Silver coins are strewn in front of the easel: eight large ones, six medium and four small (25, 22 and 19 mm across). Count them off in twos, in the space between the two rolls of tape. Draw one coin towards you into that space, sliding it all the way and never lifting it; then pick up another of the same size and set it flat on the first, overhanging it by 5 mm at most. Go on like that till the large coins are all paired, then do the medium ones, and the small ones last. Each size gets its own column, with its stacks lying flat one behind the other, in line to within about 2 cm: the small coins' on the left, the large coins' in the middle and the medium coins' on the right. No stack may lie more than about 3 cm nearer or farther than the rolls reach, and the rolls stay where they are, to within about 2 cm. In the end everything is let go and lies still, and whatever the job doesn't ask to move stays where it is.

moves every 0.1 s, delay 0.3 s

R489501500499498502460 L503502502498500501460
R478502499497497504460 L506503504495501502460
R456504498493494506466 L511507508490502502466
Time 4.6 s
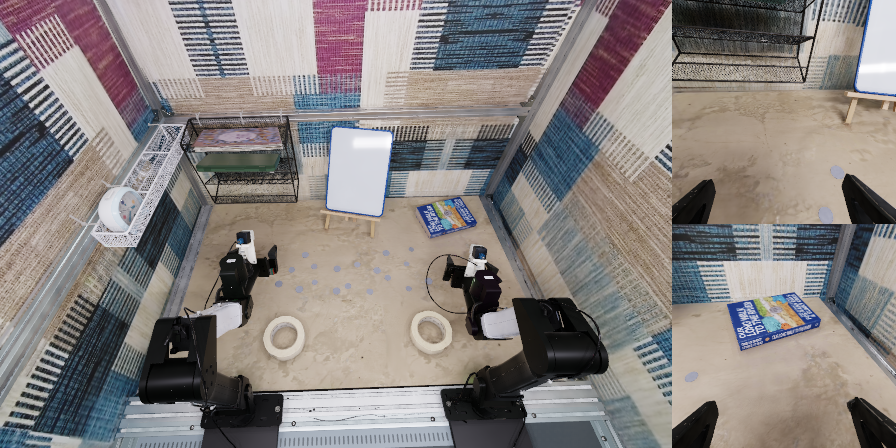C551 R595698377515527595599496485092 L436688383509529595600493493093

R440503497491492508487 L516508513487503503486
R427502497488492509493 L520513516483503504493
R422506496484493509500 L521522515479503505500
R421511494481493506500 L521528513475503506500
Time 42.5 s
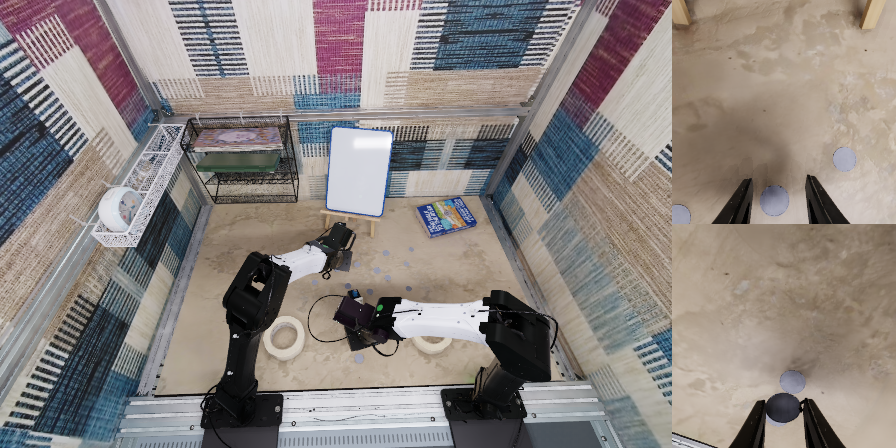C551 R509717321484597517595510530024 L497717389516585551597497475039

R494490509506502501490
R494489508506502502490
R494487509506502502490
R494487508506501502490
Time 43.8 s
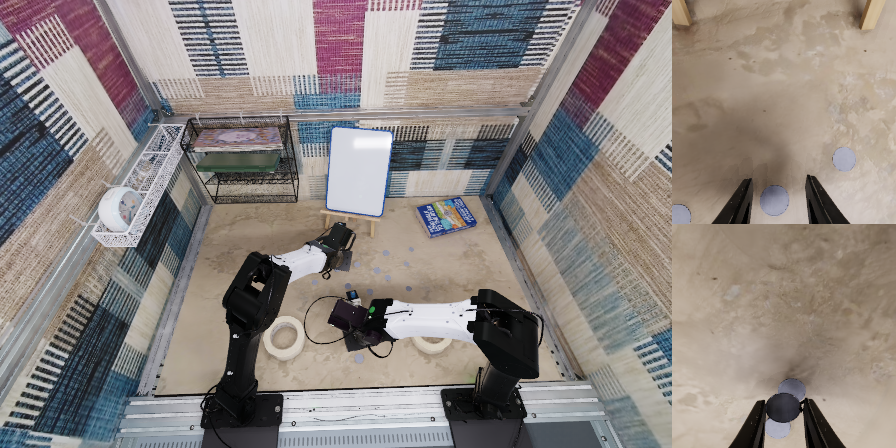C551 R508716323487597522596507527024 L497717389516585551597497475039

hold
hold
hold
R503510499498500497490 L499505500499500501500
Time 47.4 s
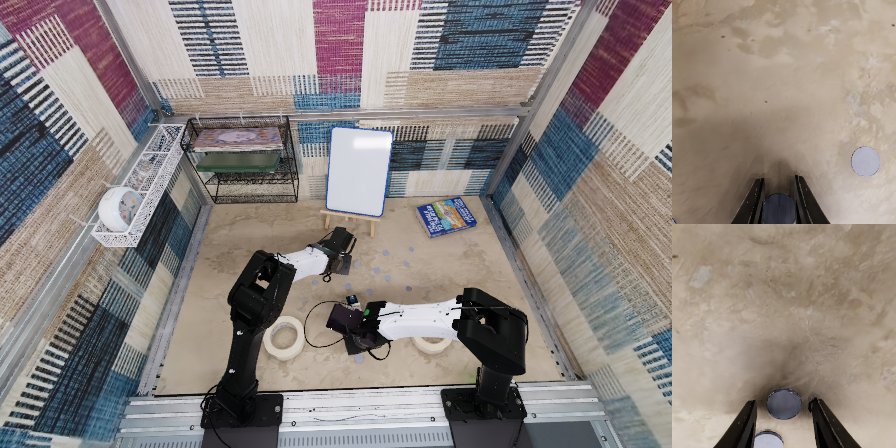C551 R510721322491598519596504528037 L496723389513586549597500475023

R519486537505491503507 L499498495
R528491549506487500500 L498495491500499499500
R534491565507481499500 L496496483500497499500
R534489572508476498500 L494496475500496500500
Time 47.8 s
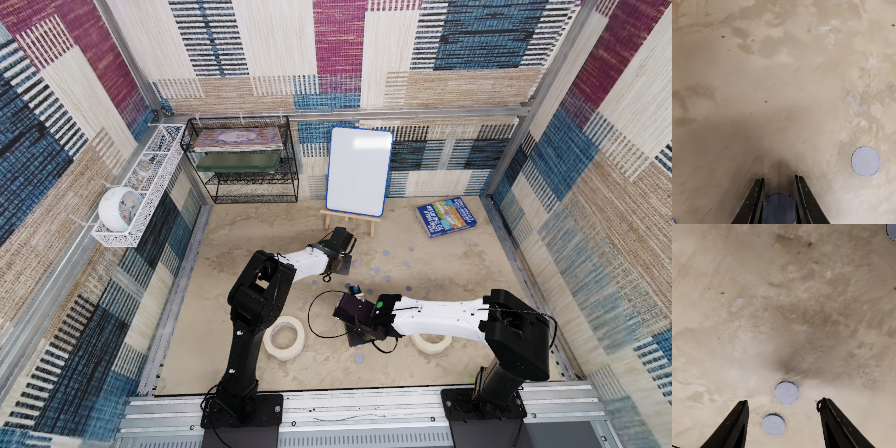C551 R512714328483596522595510530048 L496723389513586549597500475023

R531488576508472498500 L492497464499492500500
R524488579507470497500 L492497457498490500500
R518491580506468496500 L492497451498484500500
R517494578504468495500 L491498448498479500500
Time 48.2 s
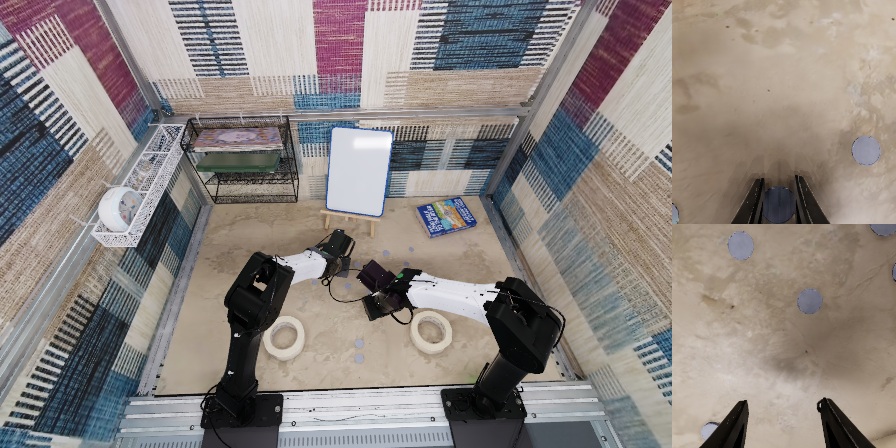C551 R527714350484596524591505541049 L495723384512586550597499478023

R516495575502468495500 L492498448498473500500
R515495574500469495500 L492499449498469500500
R511499564499471495500 L493502451498467500500
R508503554497474495500 L493505452498466501500
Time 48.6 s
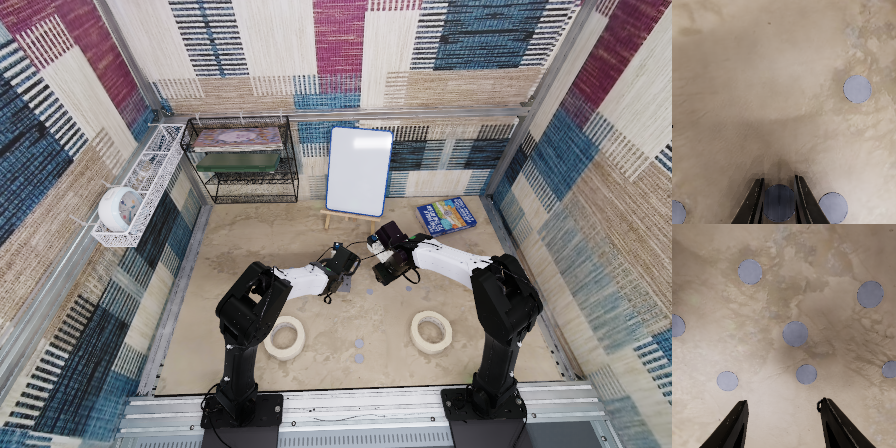C551 R534713379483595525579498562049 L496723369505586551600499491023

R505512530494479496500 L494505452497467502500
R503517516491484496500 L495504453496469502500
R503515499491489498500 L498504455496472503500
R501510494493493499500 L500504457497474503500
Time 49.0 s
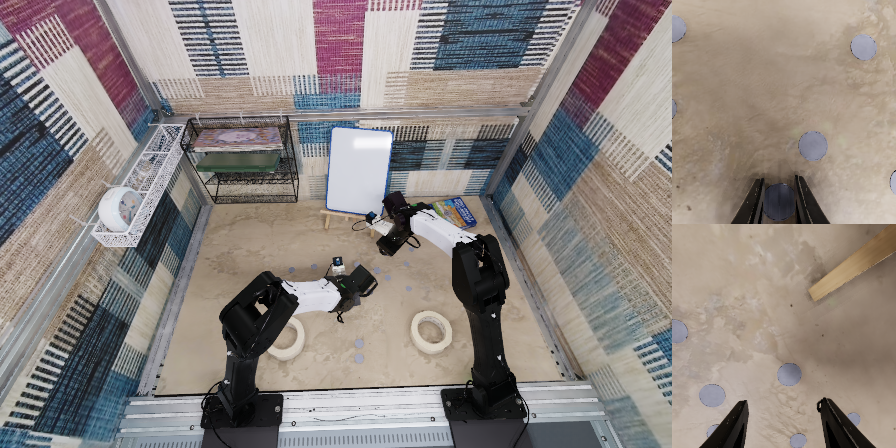C551 R537714402482596523563493578049 L499723357493586551598496519023

R501506491494496500500 L503504458497478504500
R500505495496498501500 L505503458497482504500
R500507496496499501500 L504503462497486504500
R500508497496499501500 L503503466496489504500
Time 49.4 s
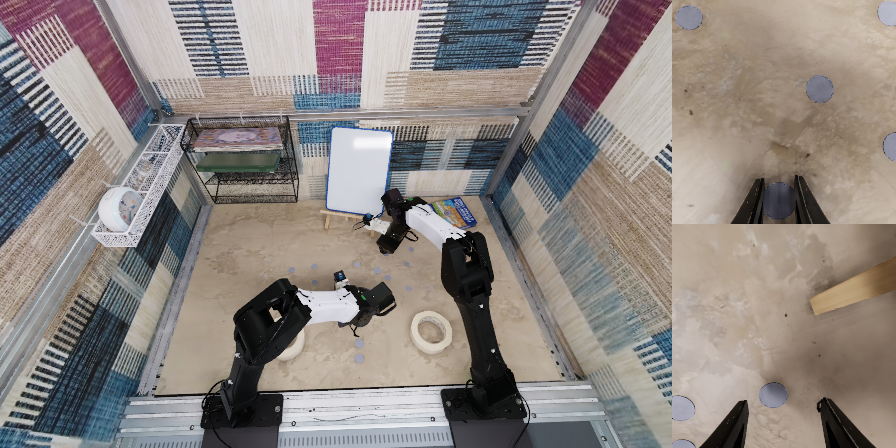C551 R538719402484598515556496583049 L504723346483586548591496540023

R500508497496500501500 L500502472496492503500
R500508497496500501500 L499502477496494503500
R500507498497500501500 L497502481496496503500
R500506498497500501500 L497502485496498503500
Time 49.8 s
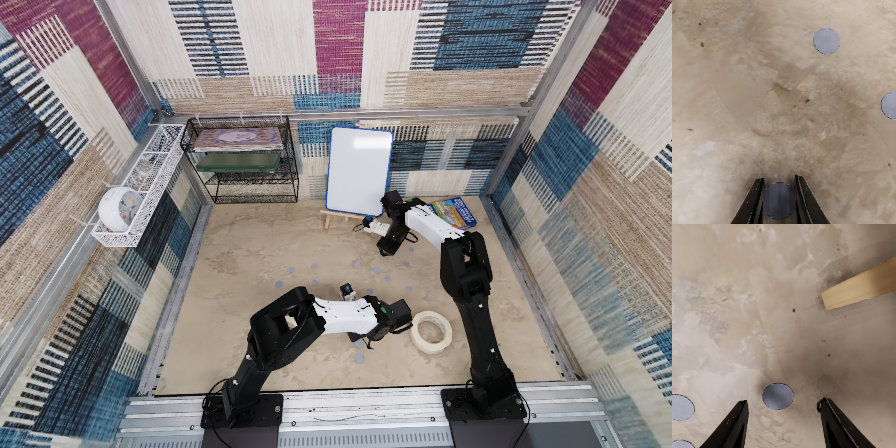C551 R538721401485598512555498584049 L508723338478586546587496549023

R500506499497500501491 L496502488497499503500
R500506499497500501491 L495501490497499503500
R499504499498500501495 L495501491497500503500
R500503500 L495501491497500503500
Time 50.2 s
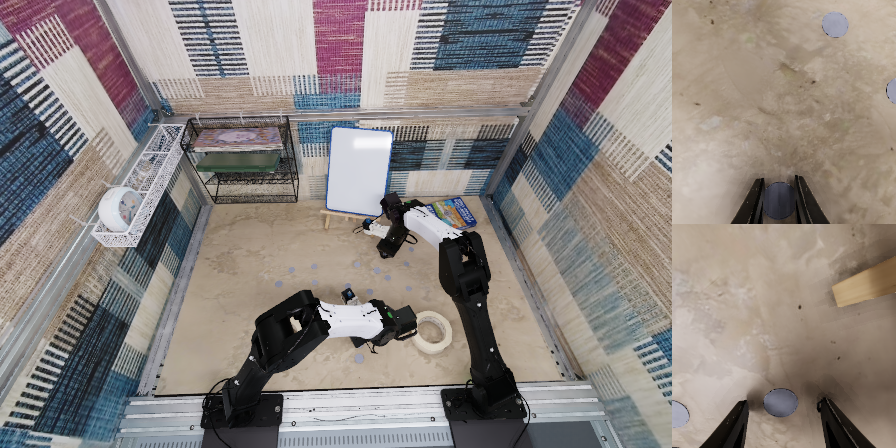C551 R539724401485598510555499584045 L509723335476586545585496552023

R500503500 L495501491497500503500
R500503500 L495501492497500503500
R500503499 L496501495497500502500
R500503500 L497502497
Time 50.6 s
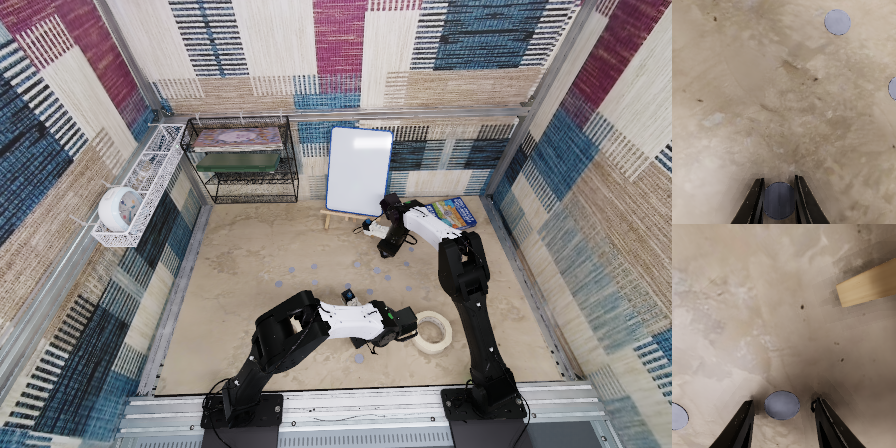C551 R538724401485598510555500584040 L509723334476586545585497552023

R500503499 L498502498
R500502499 L498501499
R500503499 L498501500
R500502499
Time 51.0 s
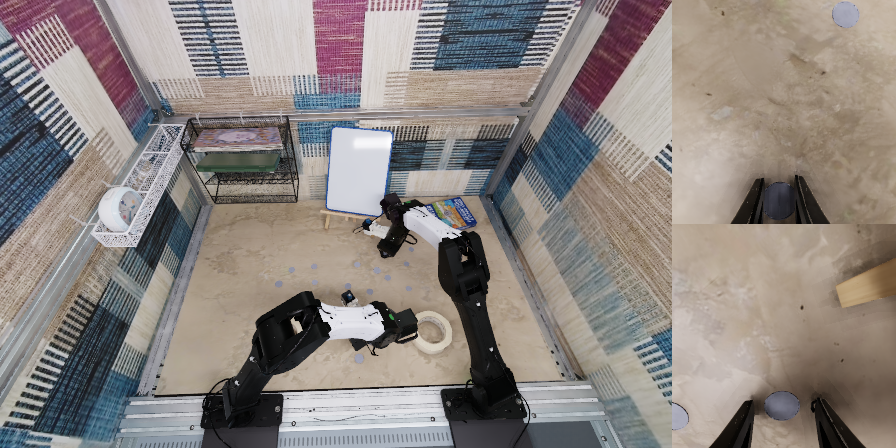C551 R538724401484598509555501584040 L509723333475587543585499552023

R500502499
R500502499
R500502499
R500502499
R500502499499500500476 L502487504504500498517
R500502499499500500476 L505474507507500495517
R500502498499500500487 L508461510509499490509
R500502498499500500493 L511448514511499485500
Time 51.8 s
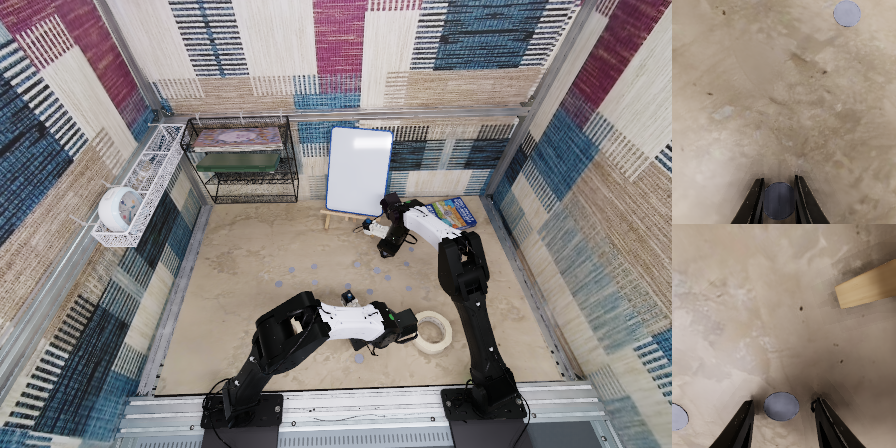C551 R538724401484598510555501584030 L508723332474587542585500552030

R500502498499500500493 L506446518512497484500
R500502498499500500493 L498453522511496486500
R499490500502500501490 L479469530510494490500
R499477503505500502490 L464479539509491493500
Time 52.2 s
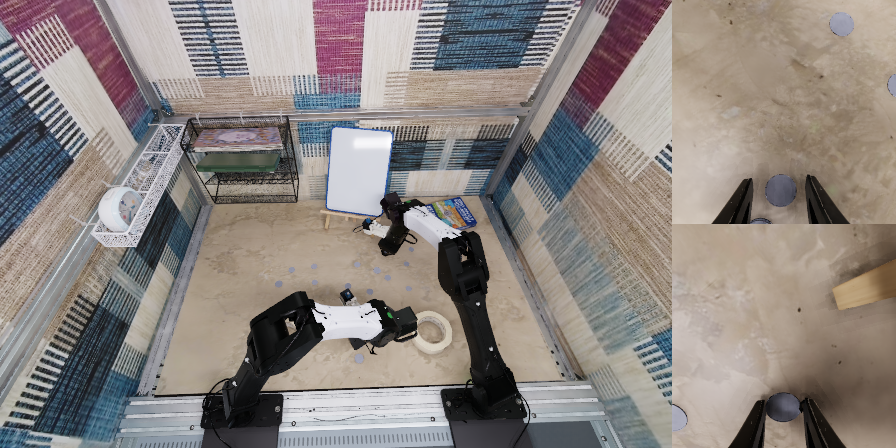C551 R538724401484598509555501584024 L509716333480587544585493552039

R497466503507500503490 L452481547509489494500
R496454503510501503490 L450478553511489493500
R493451498510503504490 L448477555512490493500
R489447495512505505490 L447478556512491494500
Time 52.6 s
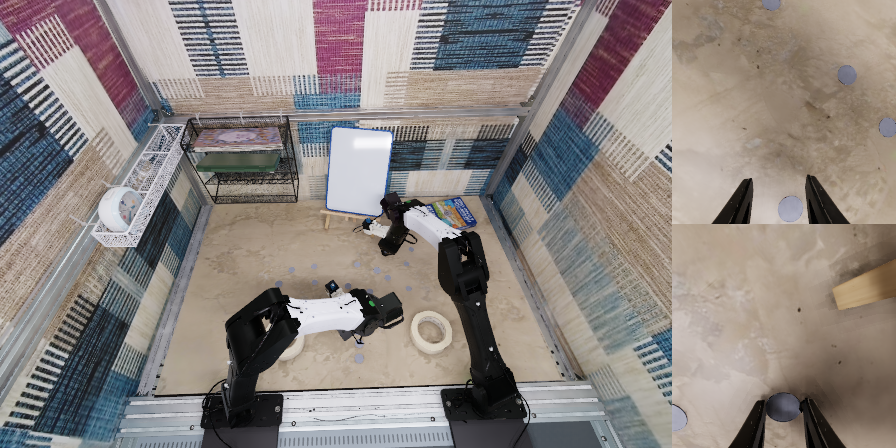C551 R538724401484598510555501584024 L496714340476587543579492561039

R482450483512510506490 L447479556512491495500
R473456470512514506490 L446479556512492496500
R464461457511518507490 L444479556511492498500
R460463453512522507490 L442478556511492499500
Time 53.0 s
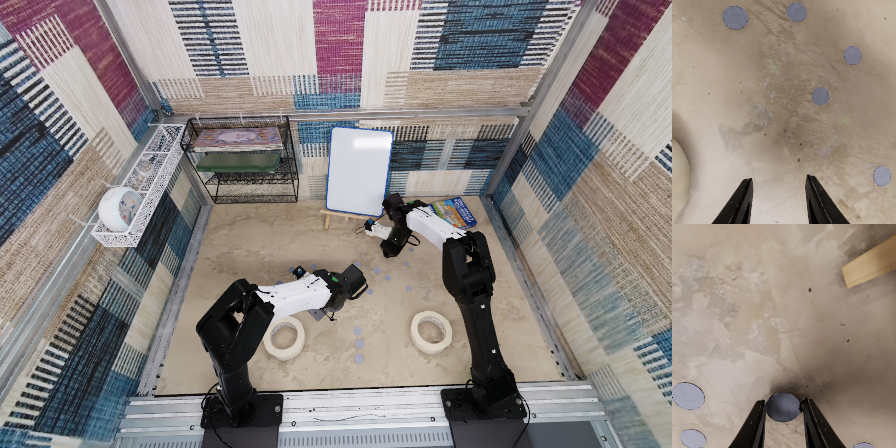C551 R539720396484598510558502581024 L474713354470587540568490573039

R460464453512525509490 L448477553511493500500
R461465454512528510490 L454477550511495500500
R461466455511529511490 L470486542509498501500
R462468454510530511490 L479497534506499502500
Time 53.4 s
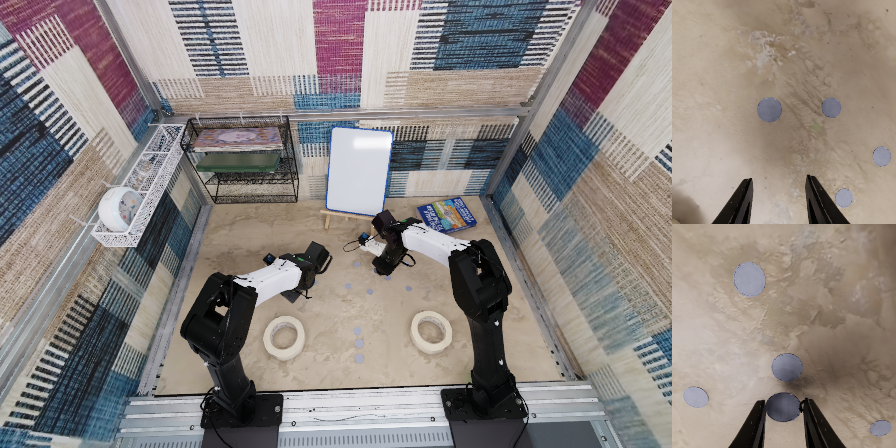C551 R529718373485598510568503573024 L452713365465587534557491582039

R462469452509531511490 L491499525505500502500
R463470450507532512490 L497494521506501502500
R466471455507530512490 L500488521509501501500
R470472461506528511490 L500485521510500501500
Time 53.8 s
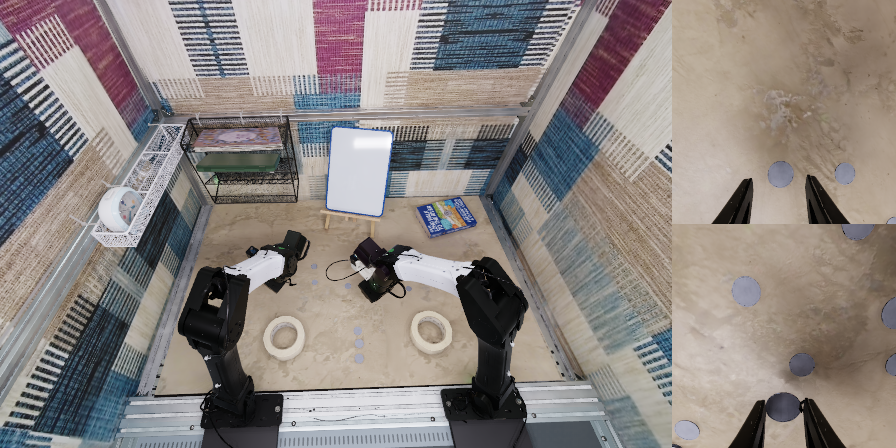C551 R518717352485598514582504557024 L443717370462588530555495584039

R479481476505524508490 L500485521510500501500
R486489485504520505490 L500485521510499501500
R494492497504515503490 L500483521510499501500
R498494502505510502490 L500482521511499501500
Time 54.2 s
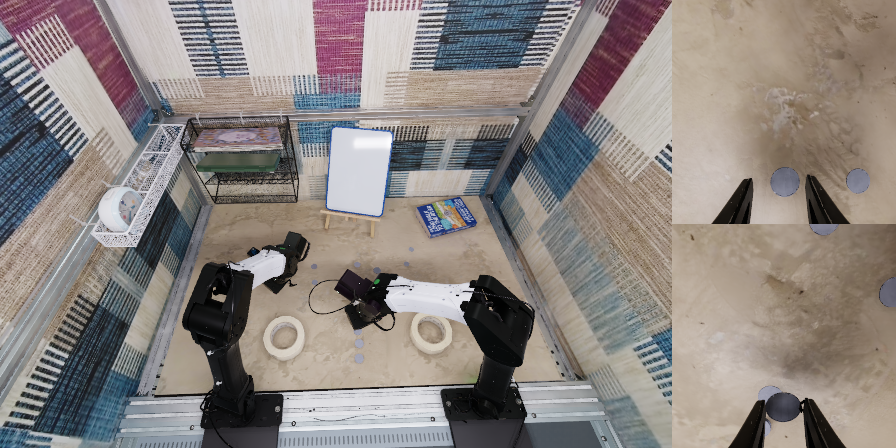C551 R509716334485598516592508540024 L443718370462588528556497583039

R500495504505506501490 L500482521511499500500
R500494505505504500490 L500482521511499500500
R497492506506503501490 L499483519510499501500
R496490506506502502490 L498485514508499501500
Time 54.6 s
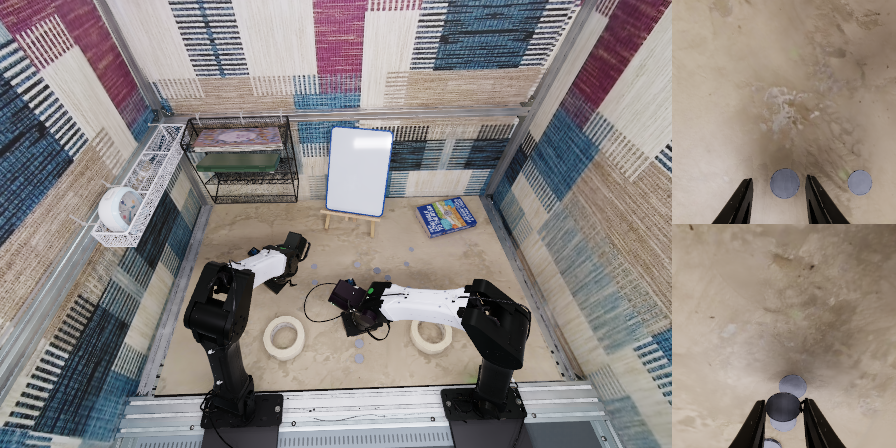C551 R509718331487598516595508529024 L443718371462588529556497583039

R496487506506502503490 L496489508505499502500
R495485506506501503490 L497492503503500501500
R495485506506501503490 L498493501
R495485506506501503490 L499494501
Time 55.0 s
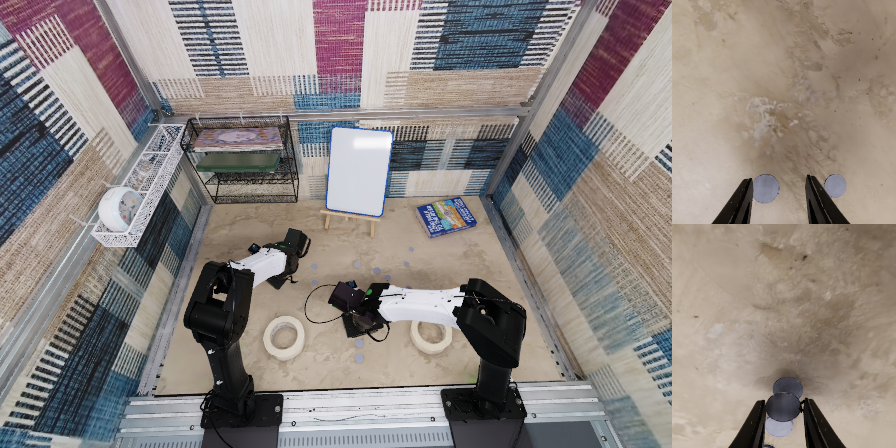C551 R509719331489598515596506528024 L443716375462586534555491583039

R495486506506501503490 L499498499
R495486506505501503490 L500501498
R495487505504501504490 L500502498
R496490504503501503490 L500502498
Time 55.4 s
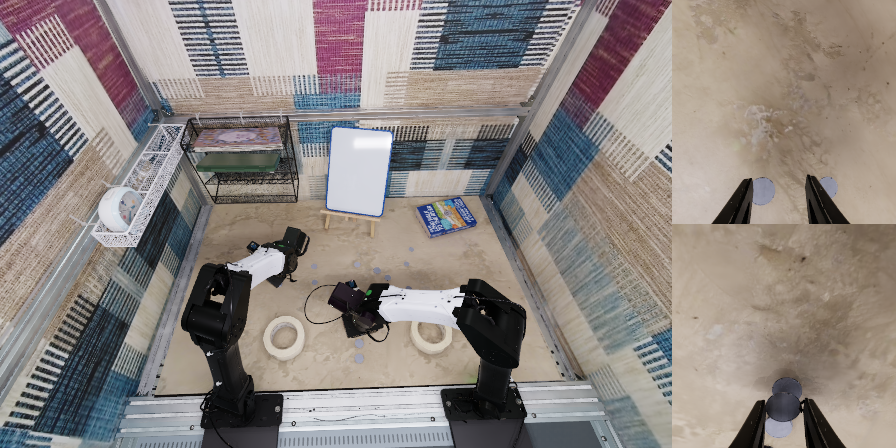C551 R509719331490598517596505528024 L443714376462585537555489583039

R496494503502500502490 L500502498
R497498501 L500502498
R497499500 L500502498
R497500500 L500502498
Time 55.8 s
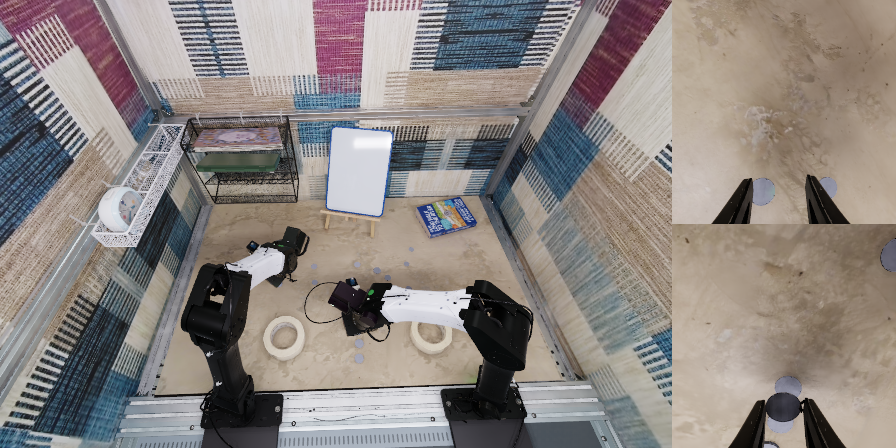C551 R509716332488597521596506527024 L443714376462585537555489583039

R498500501 L500502498
L500502498
L500502498
L500502498
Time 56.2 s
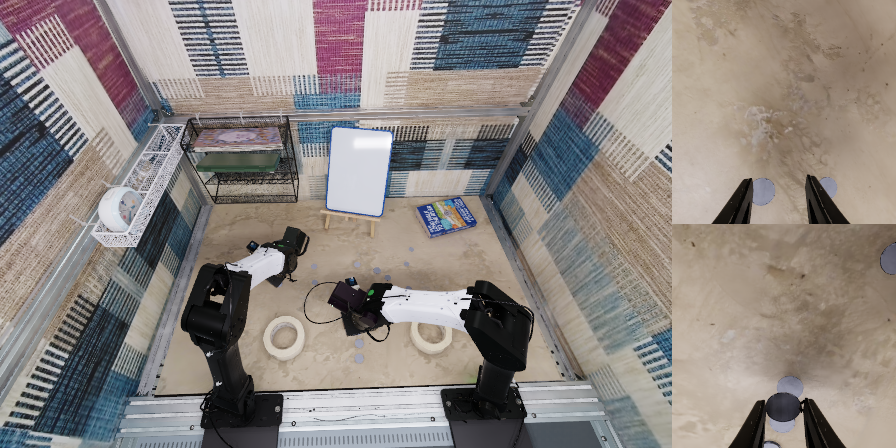C551 R508715333487597521596507528024 L443714376462585537555489583039

L500502498
R503510499498500498490 L500507497498500501500
R505519498497500495490 L499513495496500501500
R507524497496500494490 L499518494494500502500
R508526496495500493490 L499523493493500502500
R507521497496500494490 L498526492492500503500
R506516497497500496490 L499525493492500502500
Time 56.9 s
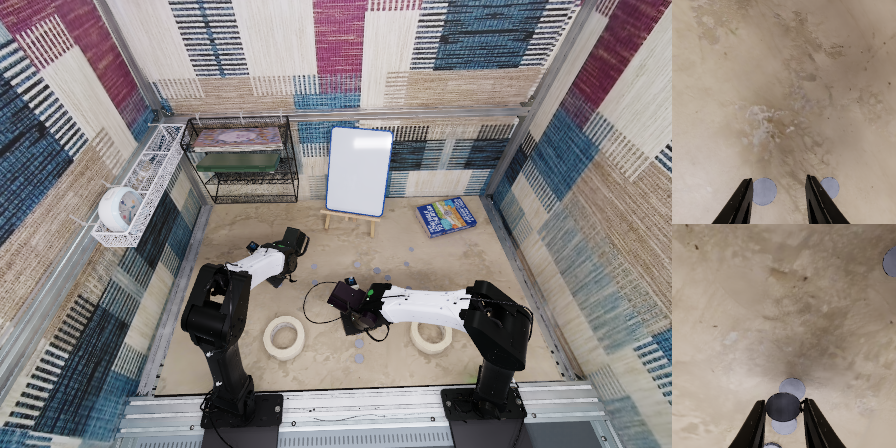C551 R508717333488597521596506528024 L443714375462585536555490583039

R505512497497500497490 L499521494493500502500
R505510498498500497490 L499518495495500502500
R505510498497500497490 L499515496496500501483
R505510498497500497490 L500513497496500501483
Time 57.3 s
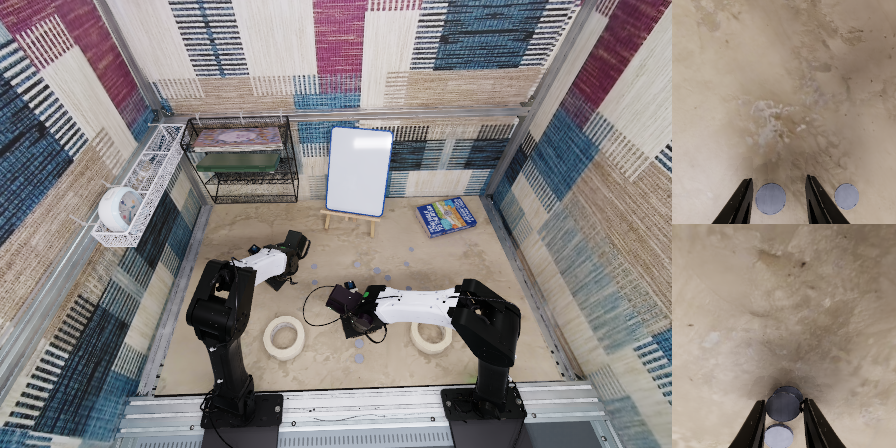C551 R509721332491598519596503528024 L442720374460586531556496583039

R505509498498500497490 L500512497497500501491
R504509497498500497490 L500512497497500501500
R504507497498500498490 L500510498
R504505498 L500510498
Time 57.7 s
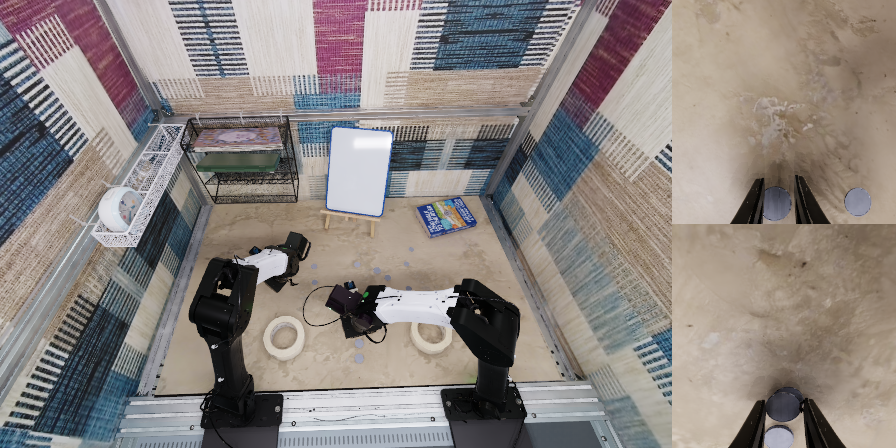C551 R509721332492598519596503528024 L442721373460587529556498583023

R503502498 L500510498
R502502498 L500510498
R502502498 L500508498
R502502498 L500504499
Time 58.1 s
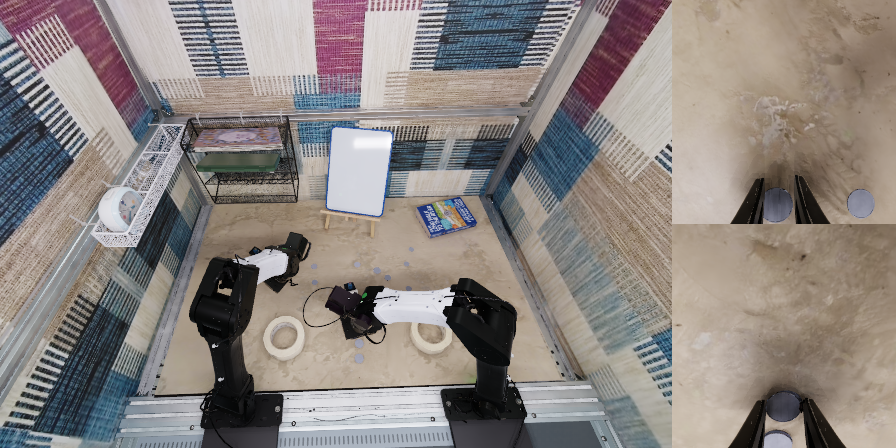C551 R509722332493598518596502528024 L442722373460587529556498583023

R502502498 L500502499
R502502499 L500502499
R503502499 L500502499
R503501499 L500502499
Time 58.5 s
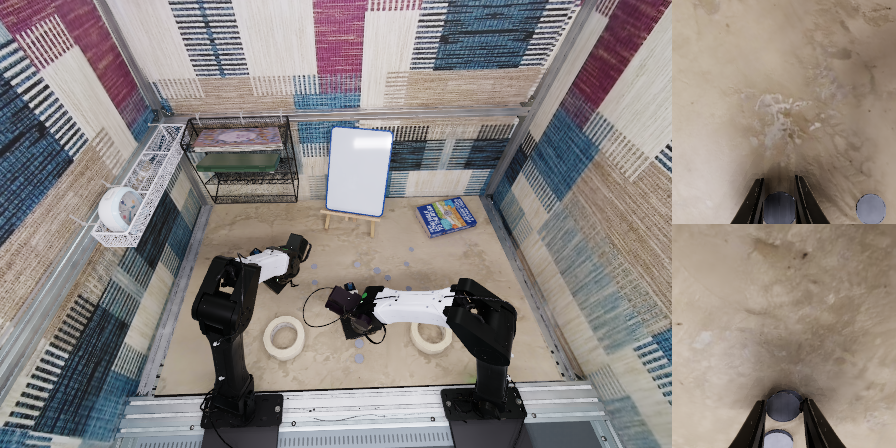C551 R509723331493598518596502528024 L442723373459587528556500583023

R502501499 L500502499
L500502499
L501502499
L501502499
L501502499
L501502499
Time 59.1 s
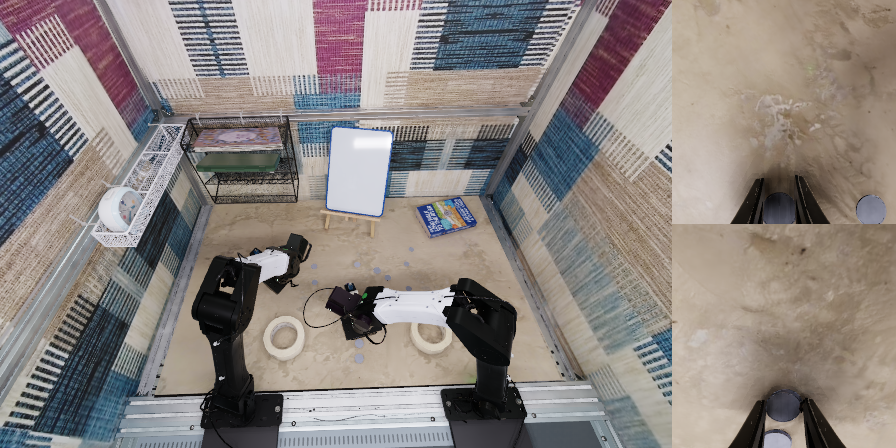C551 R510723331493598517596502528024 L442723373459587528556500583023

R500500500500500500514 L501502499
R500500500500500500514 L501502499
R500500500500500500511 L501502499
L500502499
hold
L500502499
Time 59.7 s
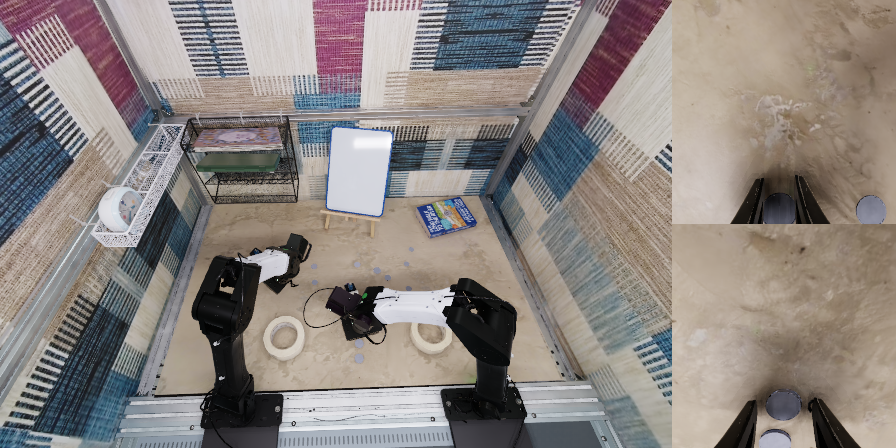C551 R510723331493598517596502528037 L442723373459587528556500583023

R497489502502500503500 L501502499
R495479504503500506500 L501502499
R494469507505500509500 L503503497
R494459510506500511500 L505504496499499500500
R500463516506500510512 L511504493499498500500
R508472520505500508512 L516504490499496499500
R522484534504499504507 L524503487499495498500
R532490546505497502500 L533503482498495496500
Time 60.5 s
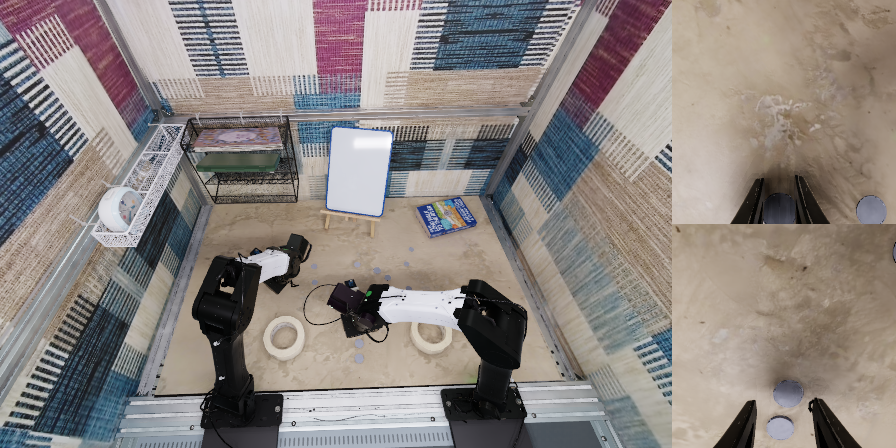C551 R508715333486597521596507529042 L442723373457586528555500583023

R535490563505496501500 L539503479497496496500
R533488572506493501500 L541503477497495495500
R523487579506491501500 L541503477496495495500
R515490583505489500500 L541503477496495495500
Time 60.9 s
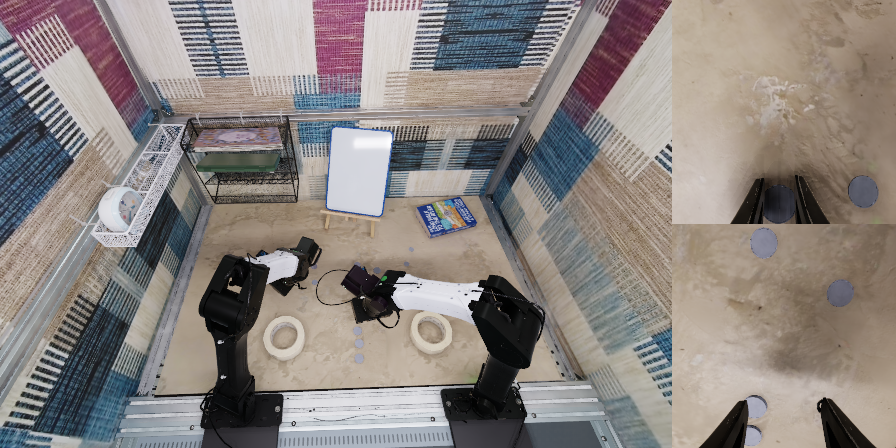C551 R520715346488597522596506526049 L448723371454584529553500585023

R507497574502489498500 L541503477496496495500
R503502563500490497500 L541503476496496495500
R500508542497491497500 L541503476496497495500
R499513527496493497500 L542503477496498495500
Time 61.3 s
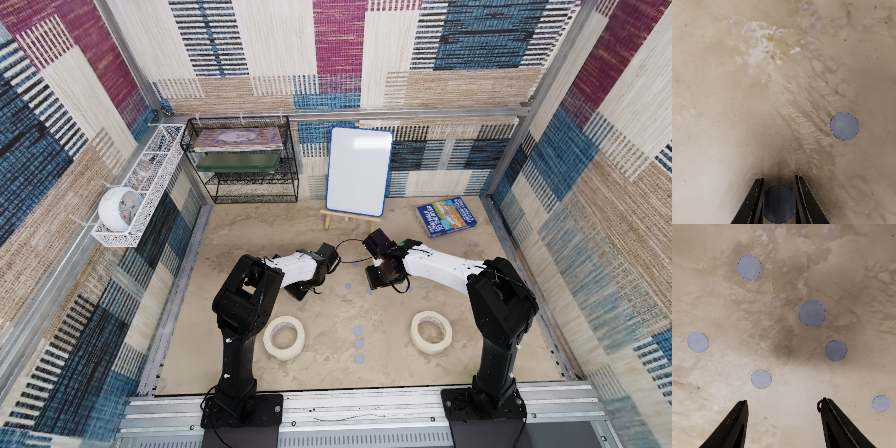C551 R528713372488596525596504529049 L460723367453583529552500586023

R499512511496495498500 L542503477496499494500
R500508504497497499500 L542503477497500494500
R499503501 L542503477496501494500
R498502503499499501500 L542503478496502495500
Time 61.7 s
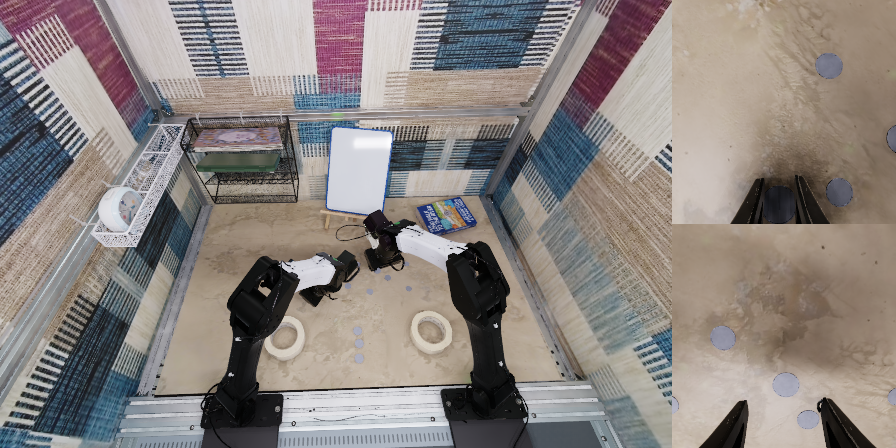C551 R529718384490597521593502536049 L471723362453583529553500585023

R498504504 L543503478496504495500
R499506503499500500500 L542503477496505495500
R499506504 L542503476496507494500
R499505504499501500500 L542502476496508494500
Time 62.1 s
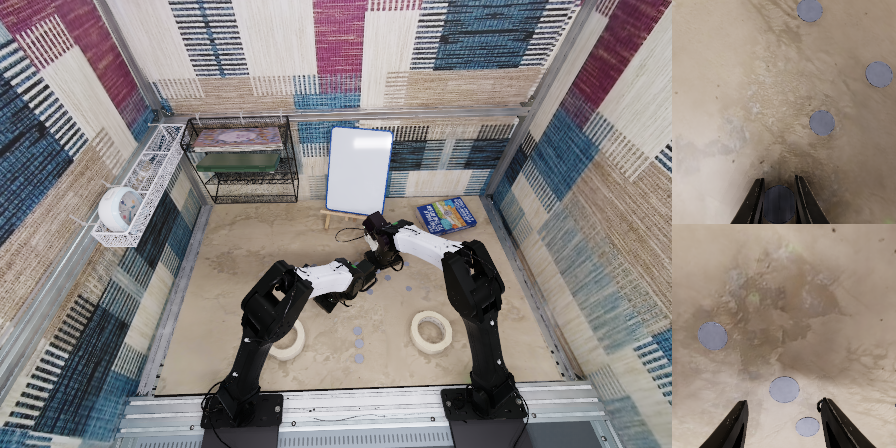C551 R529720383491598518593501537049 L483723357454583531557501582023

R499505504 L542502475496511495500
R499505504499500500500 L542501475496514495500
R499504504500501501491 L538501476496515495500
R499502505500501501491 L535500478496516495500
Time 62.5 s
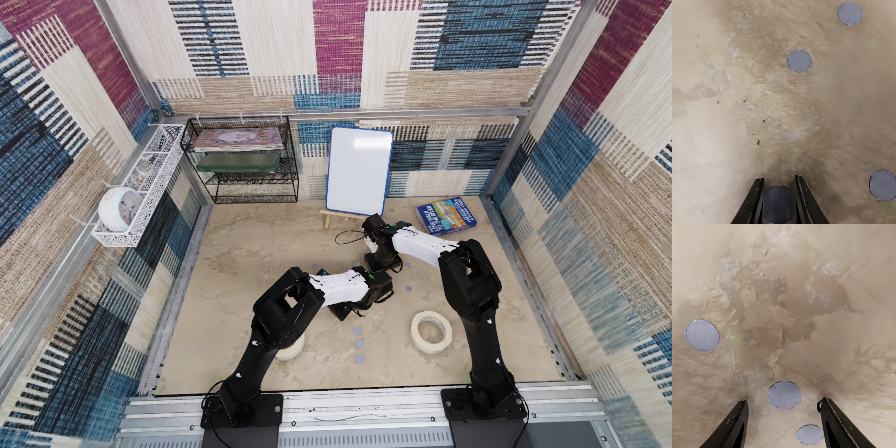C551 R529723382493598516593501537049 L494723352458583536565501576023

R499502505500501501495 L529500482496514496500
R498502504 L524501484496513496500
R498502504 L519501487496510496500
R498502504 L514500489496508496500
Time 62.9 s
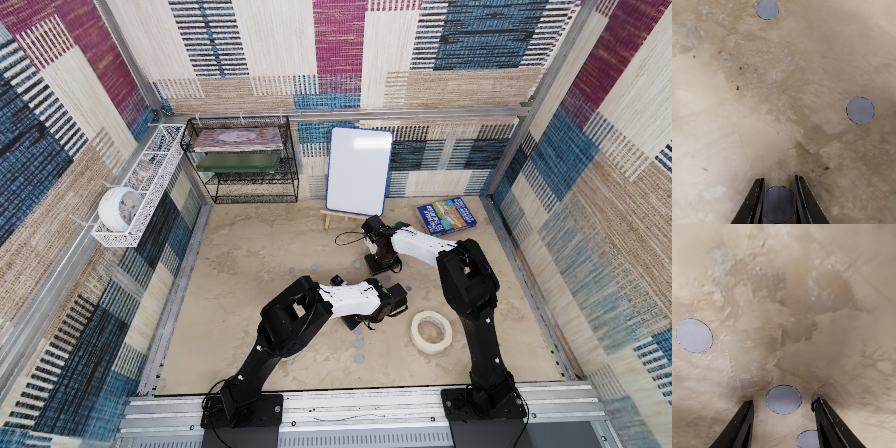C551 R530724382493599515593501537041 L502723346464584541576501565023

R498502504 L512500490495506495500
R499502504 L512501490495505495500
R499502503 L512501490495504495500
R500502502 L512501490495503494500
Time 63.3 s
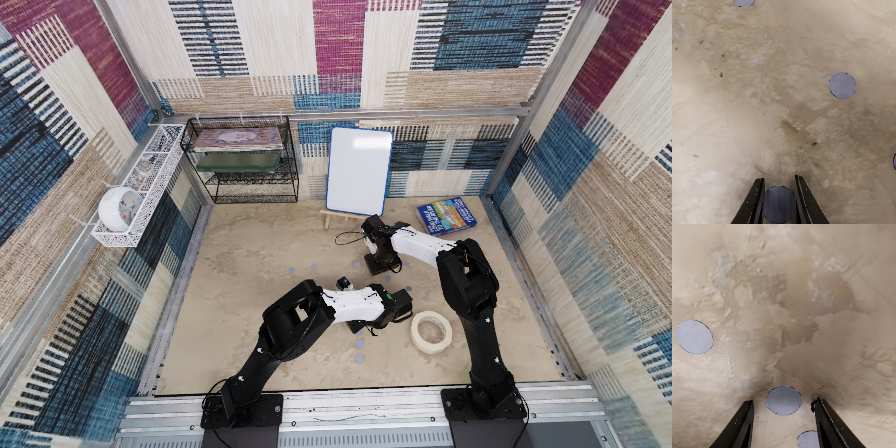C551 R529724382493599515593501537041 L504723345465583544580502560023

R500502502 L512501490495503494500
L512501490495503494500
L512501490495503494500
L512501490495503494500
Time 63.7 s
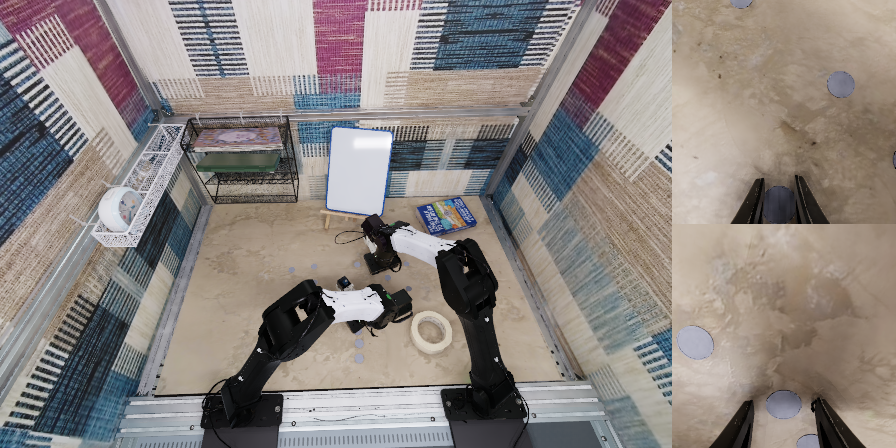C551 R529724383493599515593501537041 L504723345466583544581502559023

L512501490496502494500
L512501490495502494500
L512501490495502494500
L511501490495502494500
L512501490496502494500
L511501490496502494500
L509501491496502495500
L507501492496501496500
L505500494496501496500
L505501494496500496500
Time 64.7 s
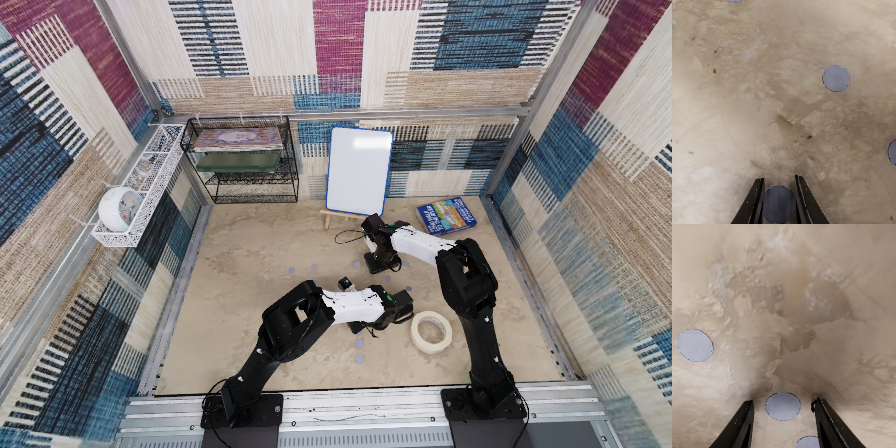C551 R529724383493598516593501537041 L506723345468584544582501558023

L505501494496500496500
L505501494496500496500
L505501494496500497500
L505500494496500497500
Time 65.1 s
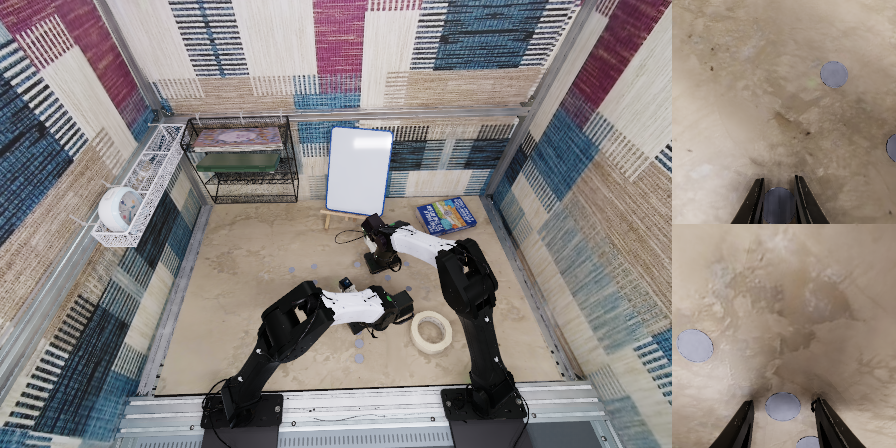C551 R529724383493598516593501537041 L506723345468584544582501557023

L505500494496500496500
L505501494496500496500
L505501494496500497500
L504500495497500497500
L503500496498499498500
L503500496
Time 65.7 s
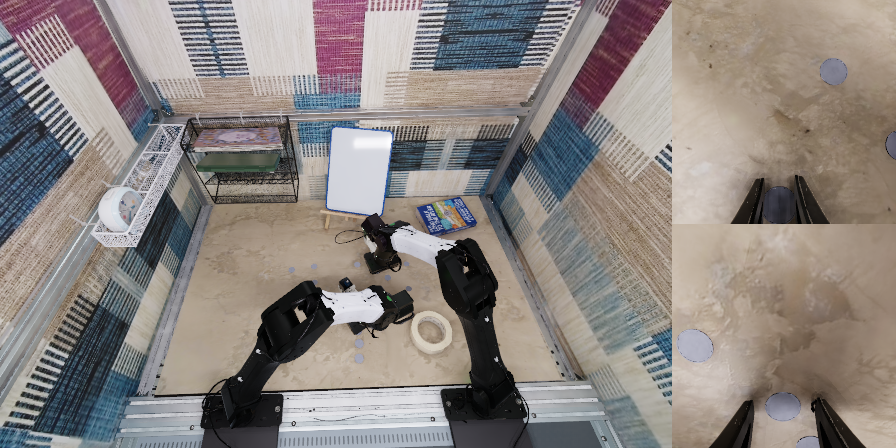C551 R529724383493598516593501537041 L506723344469585543582501557023

L502500497
L502500497
L501500498
L501500498
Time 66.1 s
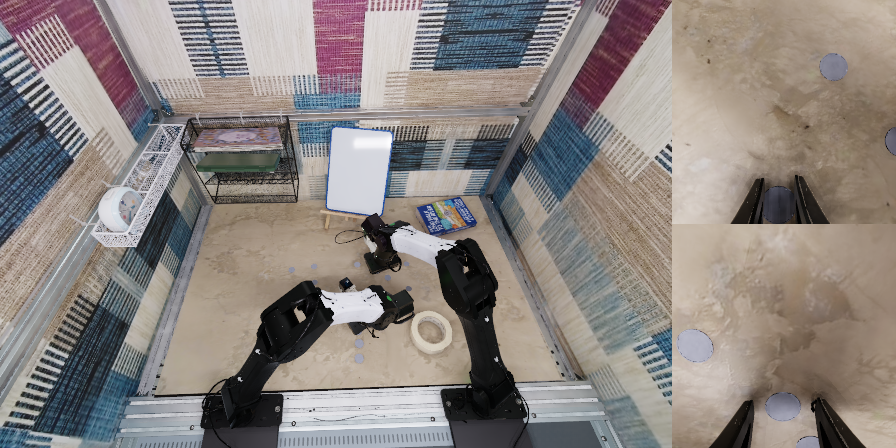C551 R529724383493598516593501537041 L507723344470586542582501557023

L501500498
L501500498
L501500498
L501500498
L501500498
L501500498
L501500498
R501501499500500500475 L502487503503499497513
R500501499500500500475 L503474508507499495513
R500501497499499500487 L503462511509500492508
R500502496499499500493 L500450516512500491500
R500501496499499499493 L493448523513501492500
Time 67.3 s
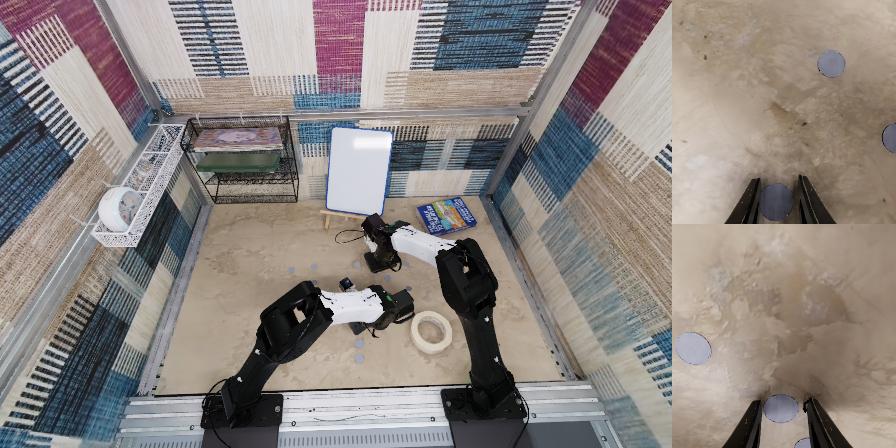C551 R529724384492598517593501536024 L509723343474588540582498557035

R500501496499499499493 L487453528513503494500
R499489499502499501490 L471467537511508498500
R497477501504499502490 L457477546509513501500
R496466502507499504490 L447479555508519503500
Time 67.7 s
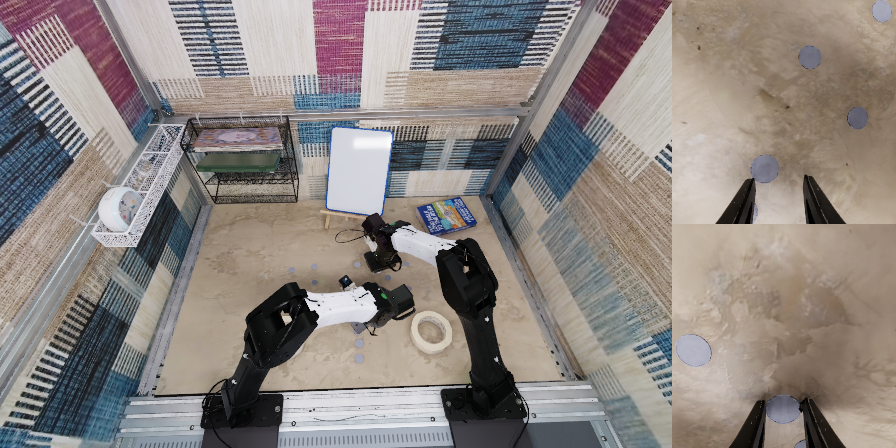C551 R529724384492598517593501536024 L511714343486589543583487555036

R494455502509500505490 L447476561509524503500
R491451498510500506490 L448475562508527504500
R487448496511501507490 L449476562508529505500
R479454481510502507490 L447479559506530507500
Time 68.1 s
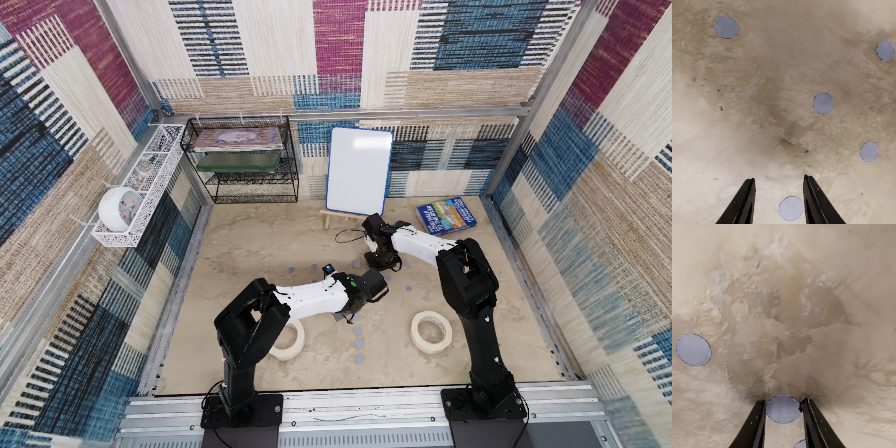C551 R530724383492598517593501536024 L495714353493591541589487544036

R470461468509502507490 L445481556504531509500
R464466455507503506490 L443481553503531511500
R461467451507505507490 L443480553502531512500
R462467451508507508490 L447485547500529513500
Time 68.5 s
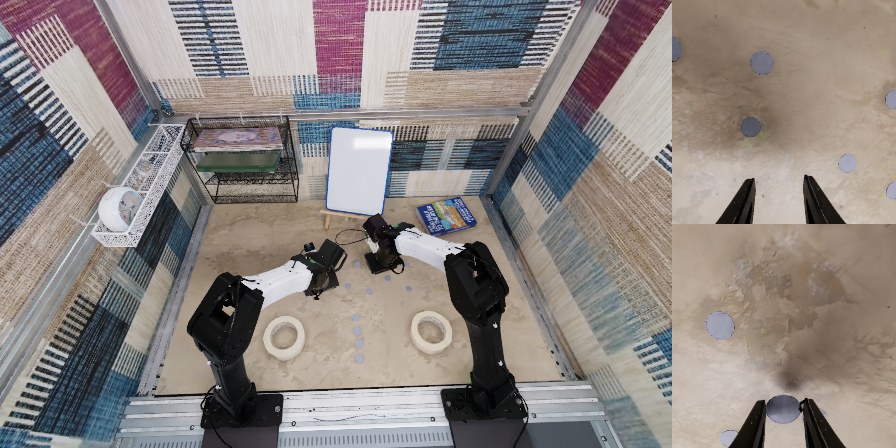C551 R526719376489598519593503536024 L479714368505592538597486521036

R463467450507509509490 L449492538497526515500
R466467457507510509490 L459503523495521514500
R469468463507510508490 L466510514494515513500
R478478476505509506490 L475510506495509512500
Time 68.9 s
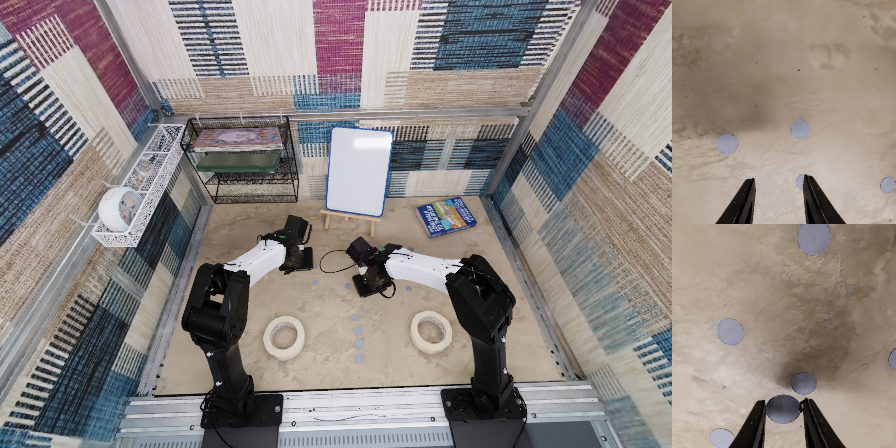C551 R515718356488598518593505536024 L464710383511593534599490495036

R486487484504508503490 L479505504497504510500
R493488495504506502490 L481499506500501509500
R496488501504504502490 L481495509502499509500
R497490503504503501490 L481494511503497509500
